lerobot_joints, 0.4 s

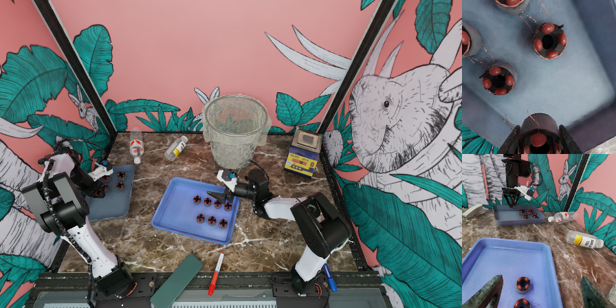R joints 32 98 40 47 -40 -16, 322 11 169, 32 94 -15, 94 -30 14, 80. L joints 29 116 92 -67 6 60, 329 495 66, 3 -11 -99, -46 -88 8, 35. Camera -125 -23 900, 63 -4 -77, -1 -100 4
{"right_j1.pos": 31.7, "right_j2.pos": 97.8, "right_j3.pos": 40.1, "right_j4.pos": 46.9, "right_j5.pos": -39.9, "right_j6.pos": -15.8, "right_grip.pos": 88, "left_j1.pos": 28.7, "left_j2.pos": 116.4, "left_j3.pos": 91.7, "left_j4.pos": -66.9, "left_j5.pos": 6.2, "left_j6.pos": 60.3, "left_grip.pos": 39}

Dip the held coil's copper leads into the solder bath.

{"right_j1.pos": 31.7, "right_j2.pos": 97.8, "right_j3.pos": 40.1, "right_j4.pos": 46.9, "right_j5.pos": -39.9, "right_j6.pos": -15.8, "right_grip.pos": 89, "left_j1.pos": 22.7, "left_j2.pos": 111.2, "left_j3.pos": 94.3, "left_j4.pos": -78.4, "left_j5.pos": 13.1, "left_j6.pos": 51.2, "left_grip.pos": 24}
